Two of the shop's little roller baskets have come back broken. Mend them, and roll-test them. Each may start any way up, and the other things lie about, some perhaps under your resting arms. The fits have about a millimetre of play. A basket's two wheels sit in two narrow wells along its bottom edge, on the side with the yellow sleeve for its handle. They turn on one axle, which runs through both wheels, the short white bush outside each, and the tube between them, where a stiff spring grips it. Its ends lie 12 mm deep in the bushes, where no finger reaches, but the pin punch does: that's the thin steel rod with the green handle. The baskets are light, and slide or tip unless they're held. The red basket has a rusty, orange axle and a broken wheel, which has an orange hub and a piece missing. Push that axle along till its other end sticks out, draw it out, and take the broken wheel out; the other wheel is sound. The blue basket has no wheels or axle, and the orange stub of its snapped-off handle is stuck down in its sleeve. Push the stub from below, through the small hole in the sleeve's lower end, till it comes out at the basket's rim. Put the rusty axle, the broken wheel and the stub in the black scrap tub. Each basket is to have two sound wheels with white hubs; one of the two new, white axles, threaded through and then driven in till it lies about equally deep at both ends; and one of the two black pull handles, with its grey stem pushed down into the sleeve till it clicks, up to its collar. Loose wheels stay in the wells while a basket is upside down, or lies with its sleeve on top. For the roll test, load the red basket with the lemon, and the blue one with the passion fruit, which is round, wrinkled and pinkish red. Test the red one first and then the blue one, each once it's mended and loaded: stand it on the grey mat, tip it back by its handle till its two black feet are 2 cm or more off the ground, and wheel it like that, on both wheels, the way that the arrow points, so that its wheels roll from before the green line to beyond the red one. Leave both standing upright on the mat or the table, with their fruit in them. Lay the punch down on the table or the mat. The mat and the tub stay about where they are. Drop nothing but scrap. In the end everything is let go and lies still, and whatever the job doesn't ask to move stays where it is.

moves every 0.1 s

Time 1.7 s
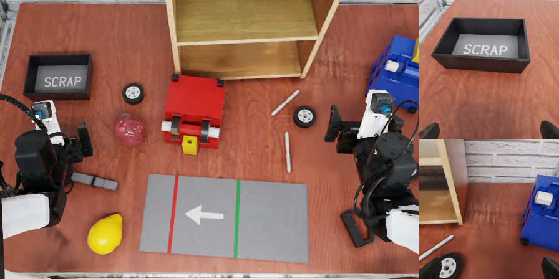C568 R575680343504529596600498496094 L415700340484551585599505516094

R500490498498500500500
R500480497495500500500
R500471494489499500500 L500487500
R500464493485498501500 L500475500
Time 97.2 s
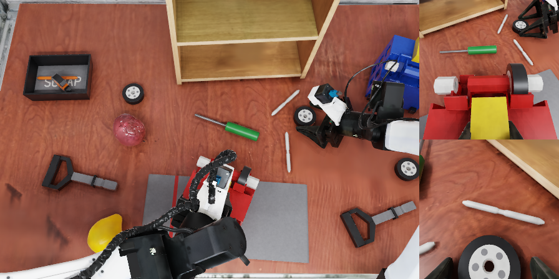C568 R555711352428555543551500586064 L503678297531562572591501460030

R500500499500500500460
R500500499500500500460
R500500500500500500460
R500500500500500500460
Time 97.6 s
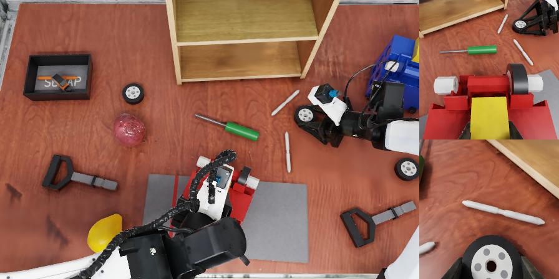C568 R555711352428555543551500586051 L503678297531562572591501460030

R500500500500500500460
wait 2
L498486501
L498471501
L499469501
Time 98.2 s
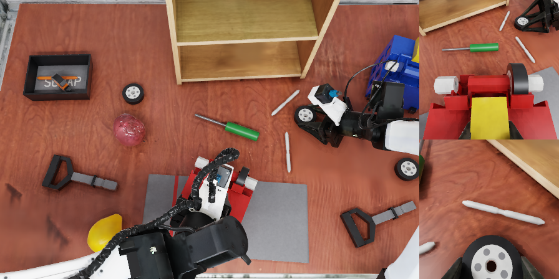C568 R555711352428555543551500586051 L501677297528565571592503460030

R500487498 L501465502502506498490
R499475497 L503461505504511494490
R496467485495502501490 L504462506505516492490
R493459476492504501490 L506464506506518491490
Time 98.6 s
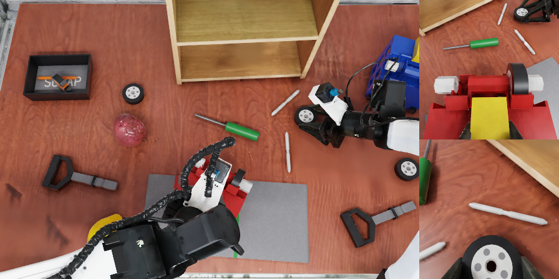C568 R555709351428556541551503586052 L499675297530569566588506454030

R491459468489506501490 L509469505507519490490
R490468459484507502490 L512471505507521489490
R490477455480508502490 L515468506508522487490
R492483458480509502490 L517465507508521486490
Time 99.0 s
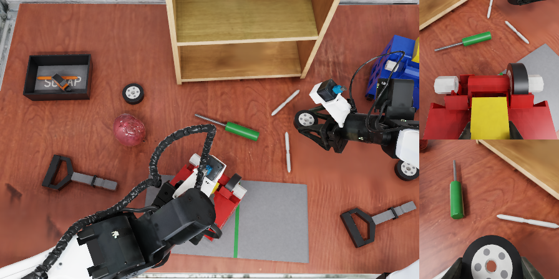C568 R551695341429559538555514582052 L496676297540572557579505439030

R491483458479510502490 L518465506509523486490
R491481458478510502490 L519465506509525486490
R493486465481509501490 L519465505510523486490
R492485464480510501490 L519464505510525486490
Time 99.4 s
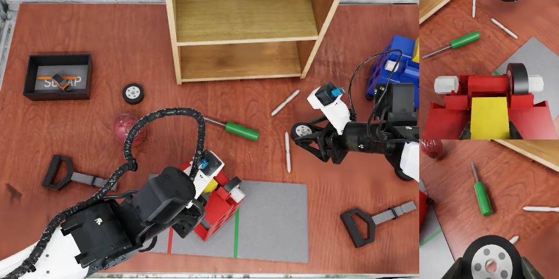C568 R547688331430564532560528575052 L495676298550573547567502426030

R491485461477511502490 L519464505510527486490
R494489468482509501490 L518464505511522486490
R493487468481510502490 L519464504511525486490
R492486467478511502490 L519465504511528486490
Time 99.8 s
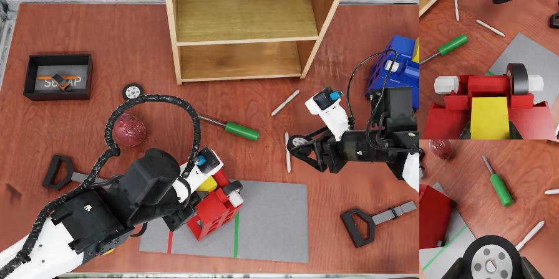C568 R544684322431567526565542563052 L495676299559573536553498415030

R488483465476512502490 L519465505510531486490
R487478466476512502490 L518465507510532487490
R488476471476513502490 L520466504510534487490
R488476474476513502490 L519467502510535487490
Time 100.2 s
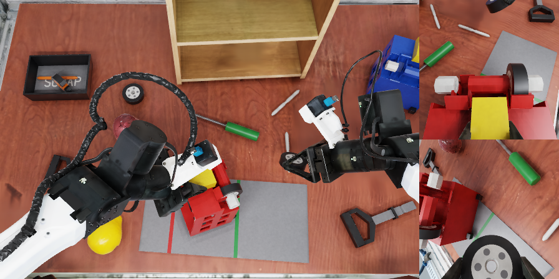C568 R538679313431571515569557545052 L495676302567572519533495406030

R488479475475514502490 L518467501510536487490
R488480476475514502490 L517468500509536487490
R488480479475514502490 L516469499509536487490
R488480482476513503490 L516470498508536486490
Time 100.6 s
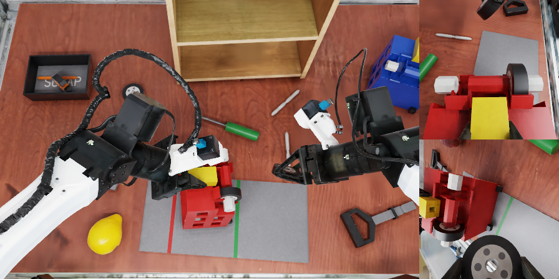C568 R534675306431572505572567521052 L496676304570571499506493400030

R486481485476513503490 L514471497508536486490
R485484487475513504490 L513472497507536486490
R483487491474512504490 L511479495506530486490
R483490495473512505490 L510486493505525485490
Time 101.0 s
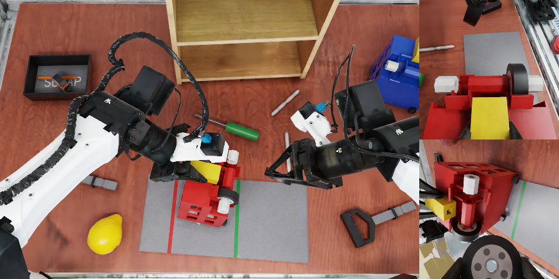C568 R529671304430572496572569496052 L497676306568571480478493403030

R485491498477510505490 L509494491504517486490
R488491499481508505490 L509499492502511487490
R491491498487506504490 L509500494501507489490
R491495499492503504490 L508501495500505490490
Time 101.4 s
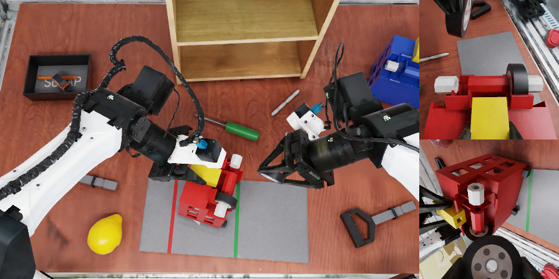C568 R526671304429569490570568478052 L497677305570568476469498405030

R490499499496502503490 L507502496499503492490
R489501501498501503490 L507502496499503493490
R490502502 L506503496498502494490
R491504503 L505504496498502495490
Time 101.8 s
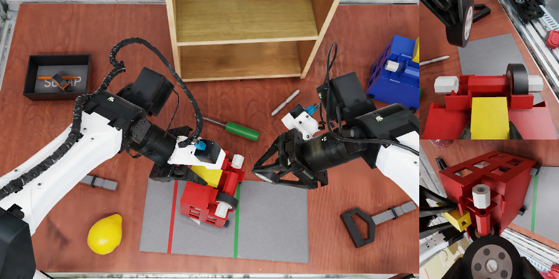C568 R524672305428569489569568476052 L498677305571566476468500405030

R492506502 L505505496498502495490
R492508501 L505506496498502496490
R494507500 L504506496498502496490
R496505499 L504506496498502497490
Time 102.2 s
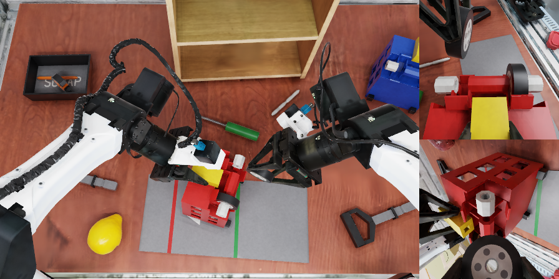C568 R522673306428568490568569475052 L498678305572565476468500405030

R498503498 L503505496498501497490
R499503498 L503505496498501497490
R500503497 L503505496498501498490
R500503497 L502505496498501498490
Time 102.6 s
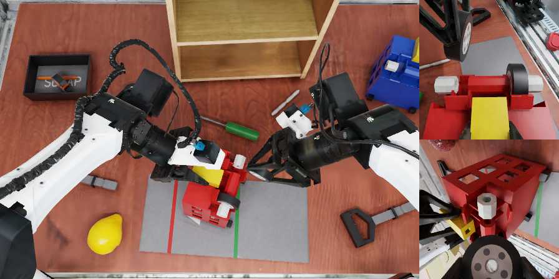C568 R522673306427568490568569475052 L499678305573563475468501405030

R500502497 L502504496
R499500498 L501504496
L501503497
L500503498
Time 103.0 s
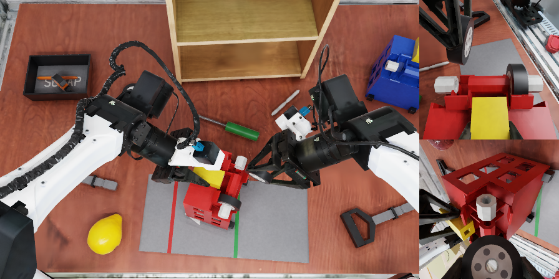C568 R521674305427567489568569475052 L499678305575562475467501405030

L500503498
L500503498
L500503498
L500503498
L500503498
L500503498
L500503498
L500503498
L500503498
R498501501501499500490 L500503498
R496502502 L500503498
R493504504 L500503498
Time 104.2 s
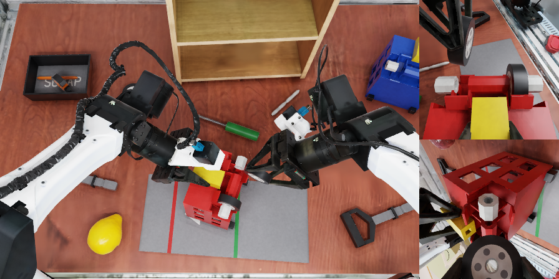C568 R521674305427567489567570476052 L499678305575561475467501405030

R492506505502498500490 L500503498
R493507506 L500503498
R494509506 L500503498
R494509506 L500503498
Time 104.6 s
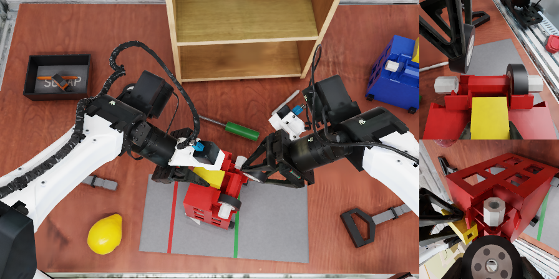C568 R519675306426567489567571479052 L499678305575561475467501405030

R494509506 L500503498
R496509505 L500503498
R498508504 L500503498
R500507503 L500503498
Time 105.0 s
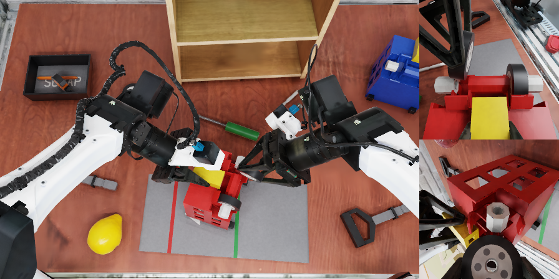C568 R517675306426566489567571479052 L499678305575561475467500405030

R500506503 L499503498
R500506501 L500503498
R499506498 L500503498
R498505496 L500503498
R498504495 L500502498
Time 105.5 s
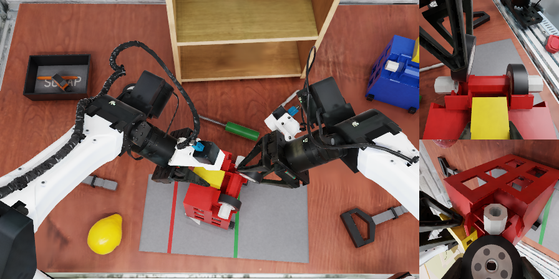C568 R517676306426566489567571478052 L499678305575561475467500405030

R498503496498500499490 L499503498
R498503496496498499490 L499503499
R499503497494495500490 L500503498
R498504499491493501490 L499503498
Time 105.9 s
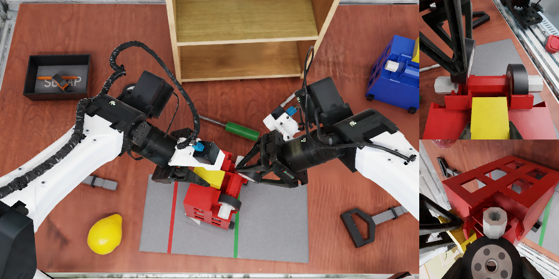C568 R517677306426566487567571478052 L499678305575561474467500406030

R499504499490491502490 L499503499
R499504500490490502490 L499502499
R499503499493492502490 L500502499
R500502498495495501490 L499503499
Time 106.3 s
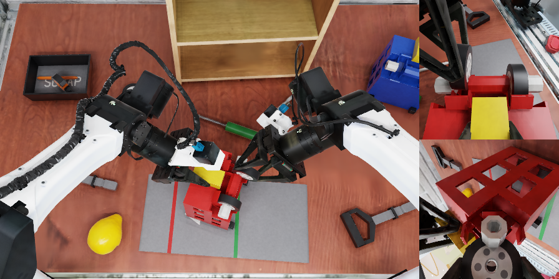C568 R516678307426563477567570478052 L499678305575561474467500406030

R501500497497497500490 L499503499
R501499497 L499502499
R501499498 L500503498
R501499498 L499503499
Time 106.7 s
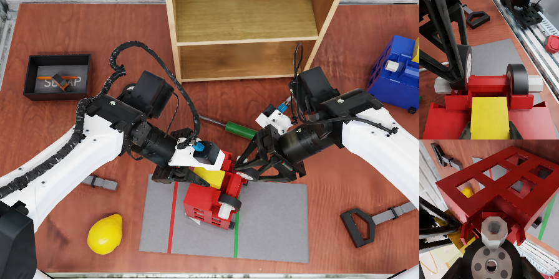C568 R516678307426563475567571479052 L499678305575561474467500406030

R501499498 L499503499
R501499498 L499503499
R501499498 L499502499
R501499498 L499502499
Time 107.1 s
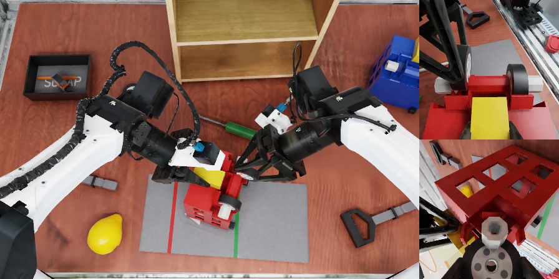C568 R516678307427563474568570479052 L499678305575561474467500406030

L499502499
L499503499
L499503500
L499503500
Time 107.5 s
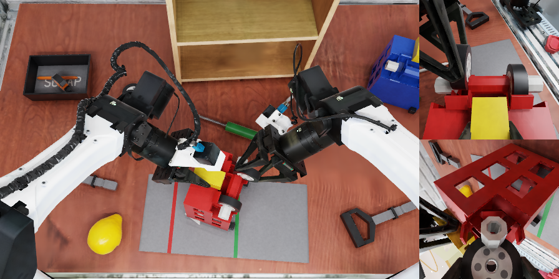C568 R516678307427563474568570478052 L500678304575561474467500406030

L499503500
R499501500498499501490 L499503500
R498503501496497502490 L498502500
R497504501494496502490 L498503500
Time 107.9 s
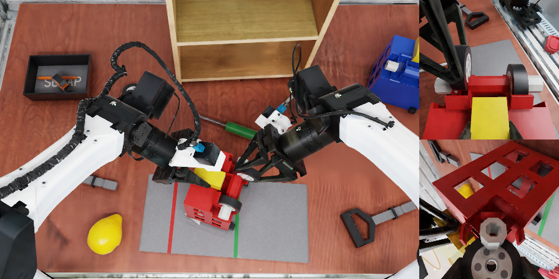C568 R516679307427561471568569476052 L500678304575561474467500406030

R497505501493495503490 L498503500
R499503500496496502490 L498503500
R500500499499497502490 L498502500
R501499499501498501514 L498503500
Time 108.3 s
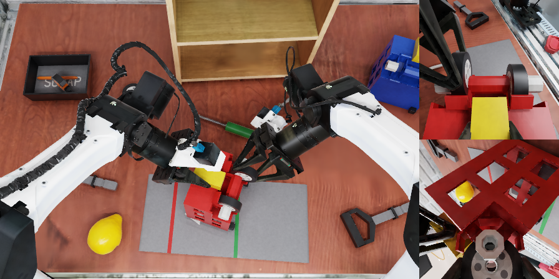C568 R515680307427559465567569475052 L500678304575561474467500406030

R501498499501499501512 L498503500
R500498499500500500510 L498503500
R500500502 L498503500
R500501504503500500500 L498502500
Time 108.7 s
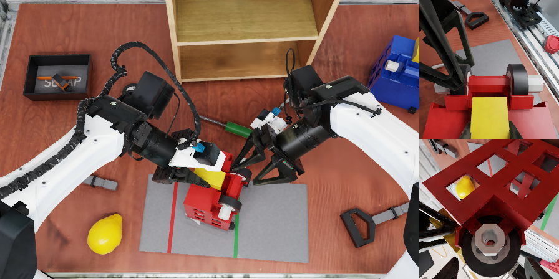C568 R515680306427557464567569474063 L500678304575561474467500406030

R500501504503500500500 L498503500
R508494504 L498503500
R515487504 L498502500
R527475502503500498500 L498503500
